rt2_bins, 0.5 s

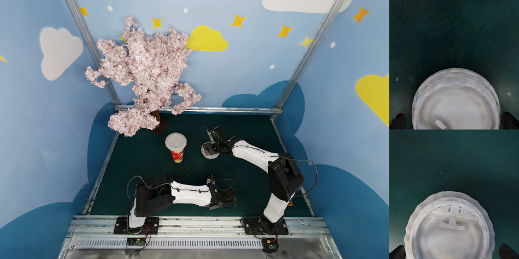R 388 -67 108, 51 19 -84, 35 -94 0, 91. L 131 -38 25, 36 -3 -93, -11 -99 -1, 90. Camera -120 60 895, 63 -2 -78, 0 -100 3

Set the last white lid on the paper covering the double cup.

0 114 123 139 129 127 128 1 128 128 128 128 128 127 0
